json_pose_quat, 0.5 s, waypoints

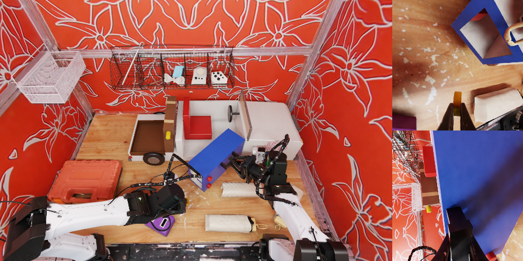R 303 -190 179, 62 73 -29, -20 -20 -96, 21. L 171 3 100, 43 -45 -78, -7 -88 47, 9. Camera -127 -54 874, 65 1 -76, 0 -100 -1
{"right": {"position": [0.303, -0.190, 0.179], "rotation": [0.563, -0.749, 0.285, -0.201], "gripper": 0.021}, "left": {"position": [0.171, 0.003, 0.100], "rotation": [0.243, 0.944, 0.023, 0.223], "gripper": 0.009}}

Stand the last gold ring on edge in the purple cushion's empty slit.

{"right": {"rotation": [0.563, -0.750, 0.285, -0.200], "gripper": 0.000}, "left": {"position": [0.134, 0.050, 0.103], "rotation": [0.052, 0.980, -0.149, 0.123], "gripper": 0.000}}
